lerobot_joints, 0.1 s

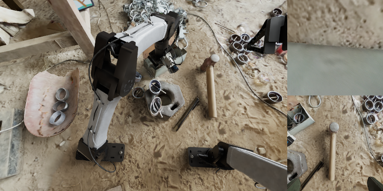R joints -12 77 98 -83 -6 -12, 280 -272 307, 49 1 -87, 2 -100 1, 92. L joints -30 139 121 -62 0 114, 445 -26 34, 15 -9 -98, -58 80 -16, 70. Camera 38 26 542, 38 6 -92, 5 -100 -4
{"right_j1.pos": -12.5, "right_j2.pos": 77.0, "right_j3.pos": 97.8, "right_j4.pos": -82.5, "right_j5.pos": -6.5, "right_j6.pos": -12.2, "right_grip.pos": 100, "left_j1.pos": -30.0, "left_j2.pos": 138.8, "left_j3.pos": 121.3, "left_j4.pos": -62.4, "left_j5.pos": -0.1, "left_j6.pos": 114.1, "left_grip.pos": 76}

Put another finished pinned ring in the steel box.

{"right_j1.pos": -12.5, "right_j2.pos": 77.0, "right_j3.pos": 97.8, "right_j4.pos": -82.5, "right_j5.pos": -6.5, "right_j6.pos": -12.2, "right_grip.pos": 100, "left_j1.pos": -29.9, "left_j2.pos": 130.0, "left_j3.pos": 112.3, "left_j4.pos": -56.2, "left_j5.pos": 0.1, "left_j6.pos": 114.2, "left_grip.pos": 76}
